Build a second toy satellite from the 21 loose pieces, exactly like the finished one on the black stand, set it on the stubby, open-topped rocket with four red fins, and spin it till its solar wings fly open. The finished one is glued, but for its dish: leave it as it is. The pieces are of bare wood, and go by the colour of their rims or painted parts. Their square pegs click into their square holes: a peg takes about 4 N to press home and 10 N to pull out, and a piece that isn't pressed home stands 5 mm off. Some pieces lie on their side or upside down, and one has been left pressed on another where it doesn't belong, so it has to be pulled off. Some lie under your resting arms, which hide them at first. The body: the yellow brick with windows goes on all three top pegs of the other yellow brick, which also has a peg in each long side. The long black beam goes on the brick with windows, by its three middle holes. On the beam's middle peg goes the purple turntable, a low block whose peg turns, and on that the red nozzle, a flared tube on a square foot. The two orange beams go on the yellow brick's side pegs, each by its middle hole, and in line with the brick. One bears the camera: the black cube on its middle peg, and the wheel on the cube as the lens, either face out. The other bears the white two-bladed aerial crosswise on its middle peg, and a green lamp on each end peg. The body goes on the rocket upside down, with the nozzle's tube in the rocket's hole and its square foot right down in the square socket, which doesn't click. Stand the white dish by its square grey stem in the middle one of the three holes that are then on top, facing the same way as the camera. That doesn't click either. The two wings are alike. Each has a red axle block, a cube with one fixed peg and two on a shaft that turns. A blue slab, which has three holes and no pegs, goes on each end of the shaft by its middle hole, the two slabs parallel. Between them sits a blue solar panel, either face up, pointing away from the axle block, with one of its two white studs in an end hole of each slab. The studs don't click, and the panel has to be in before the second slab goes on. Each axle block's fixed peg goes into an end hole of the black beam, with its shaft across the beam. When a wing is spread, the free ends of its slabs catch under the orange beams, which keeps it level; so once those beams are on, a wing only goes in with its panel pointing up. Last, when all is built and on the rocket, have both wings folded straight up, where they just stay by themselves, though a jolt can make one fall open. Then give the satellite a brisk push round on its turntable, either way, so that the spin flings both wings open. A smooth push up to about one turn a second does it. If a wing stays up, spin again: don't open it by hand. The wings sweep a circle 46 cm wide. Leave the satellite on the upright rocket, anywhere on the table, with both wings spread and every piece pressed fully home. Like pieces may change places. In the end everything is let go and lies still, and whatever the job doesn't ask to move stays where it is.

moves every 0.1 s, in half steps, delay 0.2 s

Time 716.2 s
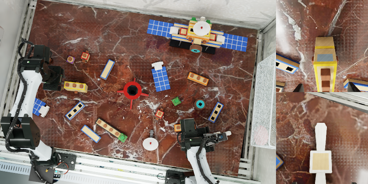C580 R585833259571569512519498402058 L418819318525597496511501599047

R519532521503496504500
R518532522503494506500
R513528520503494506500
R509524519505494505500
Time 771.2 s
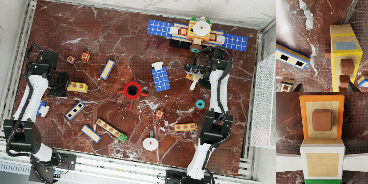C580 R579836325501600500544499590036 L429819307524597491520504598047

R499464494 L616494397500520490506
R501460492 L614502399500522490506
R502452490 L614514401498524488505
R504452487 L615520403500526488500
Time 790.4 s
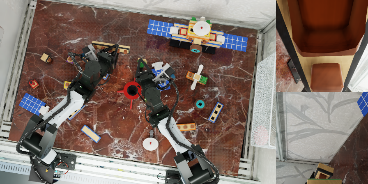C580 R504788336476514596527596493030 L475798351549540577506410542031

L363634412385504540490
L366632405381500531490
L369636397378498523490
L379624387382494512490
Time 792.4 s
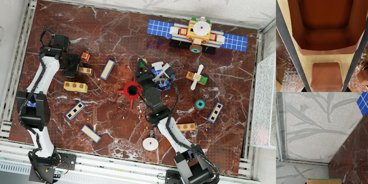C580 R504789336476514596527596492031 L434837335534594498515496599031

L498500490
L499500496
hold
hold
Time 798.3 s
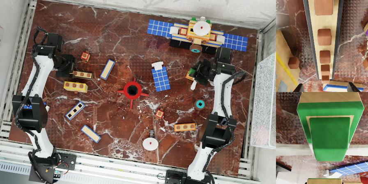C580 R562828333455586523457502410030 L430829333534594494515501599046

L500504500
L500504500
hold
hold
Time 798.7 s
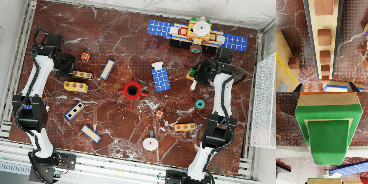C580 R562829333455586522457501410030 L430829333534594494515501599046

hold
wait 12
R497472480512488486490
R496446458522476472490
R499422425534460456490
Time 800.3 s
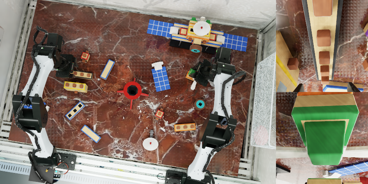C580 R562829333455587522458501409030 L430829333534594494515501599046

R503392415546448444490
R509382412553438435490
R514392409550434430490
R518408404545432426490
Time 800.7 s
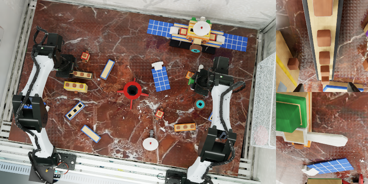C580 R560817317466591525479519404030 L430829333534594494515501599046

R519414400541432423490
R519416402537434423490
R518412406533436424490
R518428420524446434490
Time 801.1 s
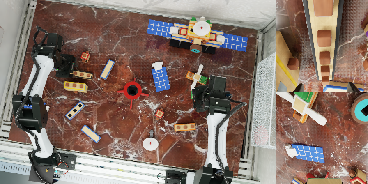C580 R560803300485592537520539410030 L430829333534594494515501599046

R518446430517456441490
R517476455508472458490
R516494475504484473490
R515502490501494484490
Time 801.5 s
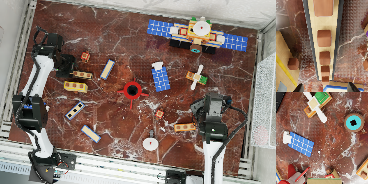C580 R560792290498589546551541424031 L430829333534594494515501599046

R513504494502498488490
R512500496502500490490
R510500496505500491490
R508496499505500493490
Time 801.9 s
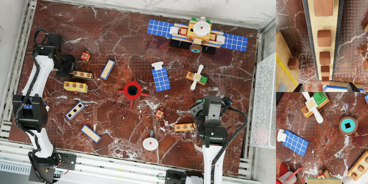C580 R561792289501589545555537425031 L430829333534594494515501599046

R504492501505500495490
R501490508508500497490
R499492508
R499494506
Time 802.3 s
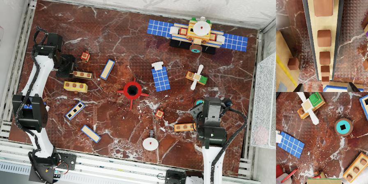C580 R562793288504589545556536425031 L430829333534594494515501599046

R501498504
hold
hold
hold
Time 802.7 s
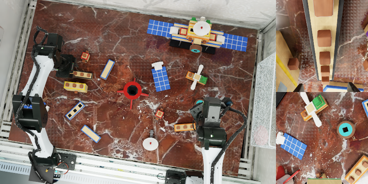C580 R562792289504588547556537426031 L430829333534594494515501599046

hold
R500512526494512515490
R500524555492522530490
R497540585485536547490
R494544602483546557490
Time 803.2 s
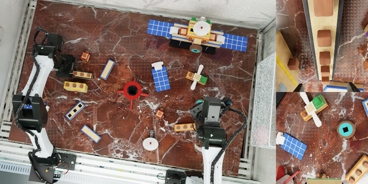C580 R562794291502590545553537423031 L430829333534594494515501599046

R488544607480554564490
R484544606476558568490
R484546604472562569490
R481550600466564570490
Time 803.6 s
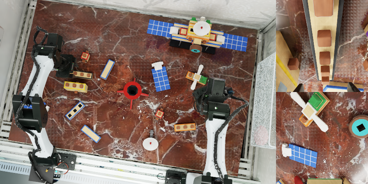C580 R563803307488593535523536410031 L430829333534594494515501599046

R478552591460562569490
R476552583456560568490
R478546564457554561490
R481542547460546553490
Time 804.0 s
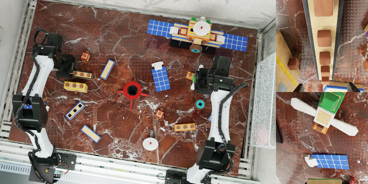C580 R562812326470591529486525404031 L430829333534594494515501599046

R485534521466534540490
R488530504472524531490
R492524489479514521490
R494520485482510517490
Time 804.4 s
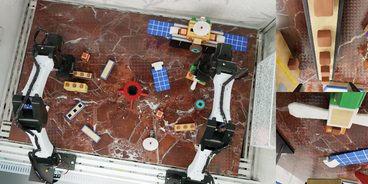C580 R561818335459588525465511407031 L430829333534594494515501599046

R496520486486506512490
R498524484485504510490
R496524484485504510490
R496524484485504510490
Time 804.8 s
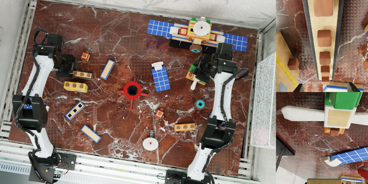C580 R561818335458587525463508408031 L430829333534594494515501599046

R495522483485504510490
R495522483485502510490
R495524483485502510490
R495524483485502510490
R496520484487502508490
R496508488491502505490
R495498495
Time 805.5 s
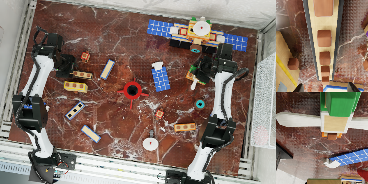C580 R561821334455587521462503408031 L430829333534594494515501599046

R498494498
R500494502
R501496504
R501496504
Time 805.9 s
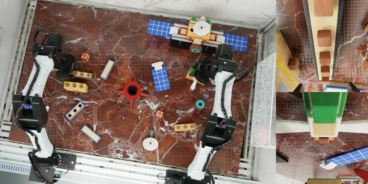C580 R561822333454587519461499408031 L430829333534594494515501599046

R501498504
hold
hold
hold
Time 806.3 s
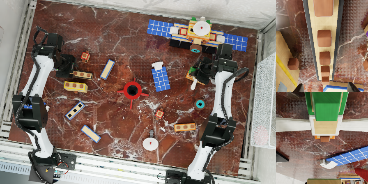C580 R561821333454587520461500408031 L430829333534594494515501599046

hold
R496512501
R492526501
R492540499
R493550497500498500490
R494546501
R495542505
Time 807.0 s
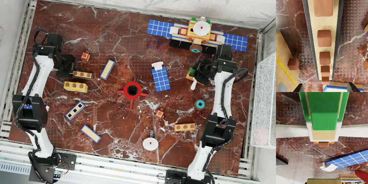C580 R561825332454587519460499408031 L430829333534594494515501599046

R495540505
R494540501
R494536499
R494530499
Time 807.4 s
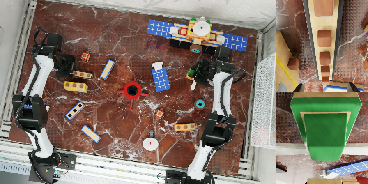C580 R561830333454587520460500408031 L430829333534594494515501599046

R494524499
R495522497
R499518494
R503518493
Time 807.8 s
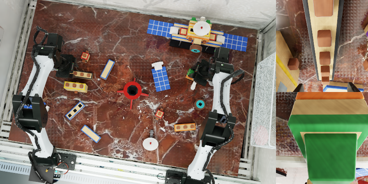C580 R561832333454587520460501408031 L430829333534594494515501599046

R503516493
R499514494
R499512494
R499512494
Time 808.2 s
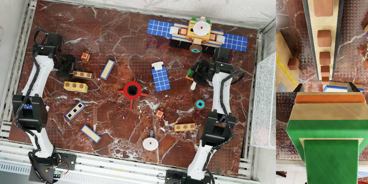C580 R561832333454587520460500408031 L430829333534594494515501599046

R499512494
R499512494
R499512494
R499510494
R500506498
hold
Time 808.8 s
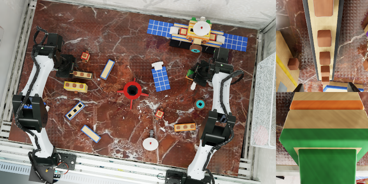C580 R561834332454587519462500408031 L430829333534594494515501599046

hold
hold
hold
hold
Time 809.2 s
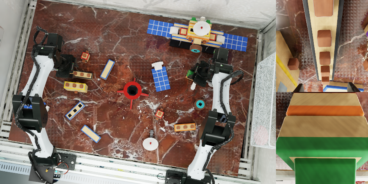C580 R561834332454587519462500408031 L430829333534594494515501599046

R500502500
R500504498
R500506498498502500490
R500508498
R500508498
R500506498
R500508498
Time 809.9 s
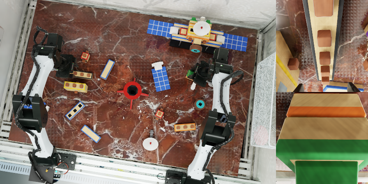C580 R561834332454586519462500408031 L430829333534594494515501599046

R500506498
R500506498
R499506496
R499504496
R498498498
R500496500
R500496500
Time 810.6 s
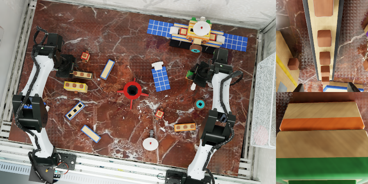C580 R561835332453587519461499408031 L430829333534594494515501599046

R502496500
R500496502
R500496502
R502496502
R502496502
R502496502
R500496502
R502496502
R500496502
R502496502
R500496502
R500496502
R500496502
R500496502
R500496502
R500500502
R501504504504500499490
R505522493497500496490
R507542483489500494490
R512560470482500491490
R514578461478500489490
R518594449472500486490
R521610438465500483490
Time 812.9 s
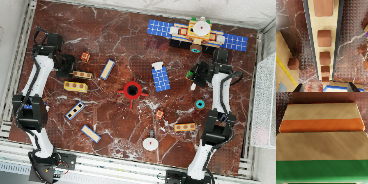C580 R561836332453587519461499408031 L430829333534594494515501599046

R519606440465500483490
R519604440465500483490
R514576459476502490490
R508550476485502494490
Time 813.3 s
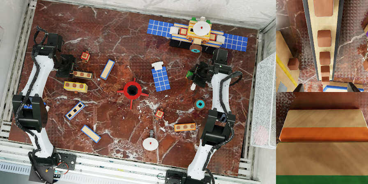C580 R561837332454587519461500408031 L430829333534594494515501599046

R503524491493500497490
R499498504502500502490
R499498504
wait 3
R500500502500500502518
R500500502500500502518
R500502502502500502516
R500502502
hold
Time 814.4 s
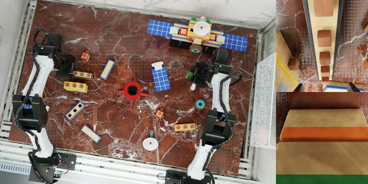C580 R561837332454587519461500408047 L430829333534594494515501599046

hold
R501496496 L491502520500506512500
R505490491498500500500 L482504541502512524500
R510478488 L466490568506518540506
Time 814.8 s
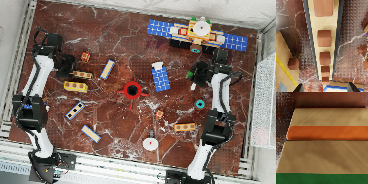C580 R561837333454587520461501408047 L430829333534594494515501599046

R514468488 L452476580511522547506
R519452489 L452480566507522547505
R521440489 L453492550503520546500
R520436487 L467516519493516535500
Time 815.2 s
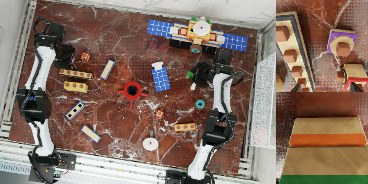C580 R563835332454587519460499408047 L424827348516599500521497598052

R518436483 L480530501490512526500
R510446484 L493516493492508515500
R502456490 L499496496500506510500
R496466490 L504480501505506505500
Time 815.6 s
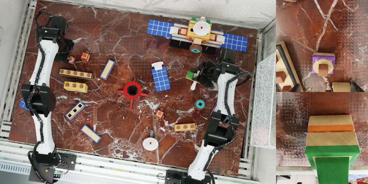C580 R567830331454587520459499409047 L420831351502600496526503597053

R495470495 L507474505509504505500
R495470497 L507474505509504503500
R495470497 L507474505509504503500
R496472499 L507474505509504503500
